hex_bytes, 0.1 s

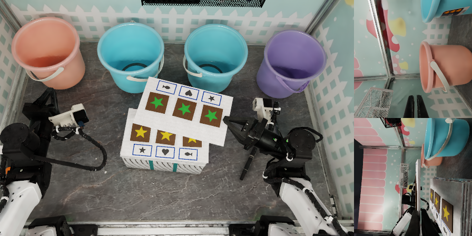R 169 639 287, -87 -2 49, 1 100 5, 3. L -327 642 363, 0 5 100, -2 100 -5, 0. Camera 873, 4 91 42, 100 -5 0

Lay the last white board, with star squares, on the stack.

7CC80980F7FD7C0803FFF800800800800800800FFF
